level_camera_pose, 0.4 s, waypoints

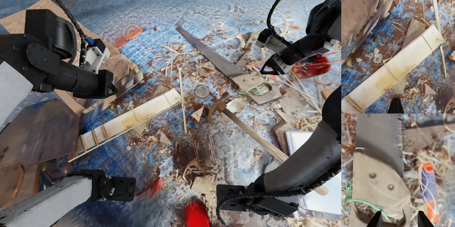R 336 476 367, -20 95 26, 74 -3 67, 39. L -182 385 230, 29 91 30, 95 -26 -15, 0. Camera 567, -4 93 38, 100 4 0
R584619342480595526574497567039 L455596308529591530595474485000

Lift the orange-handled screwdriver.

R600621345471593523562500578040 L478587328560569539574433505000
